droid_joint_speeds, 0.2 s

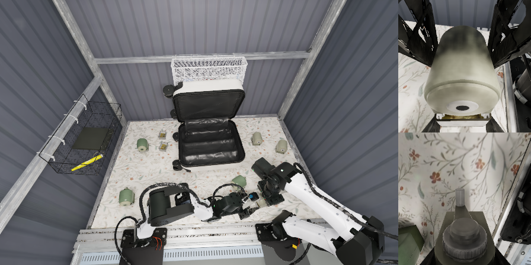R joints 30 60 48 -81 6 108, 121 -256 110, 2 -11 -99, -98 -22 0, 48. L joints -78 117 52 44 0 -1, 109 -207 69, 20 -91 -36, -98 -22 2, 46. Camera -124 49 873, 65 -1 -76, -4 -100 -2

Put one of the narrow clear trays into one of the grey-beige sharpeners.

[-0.02, 0.02, 0.01, 0.02, -0.03, -0.05, 0.60, 0.00, 0.01, 0.00, 0.00, 0.00, 0.00, 0.62]
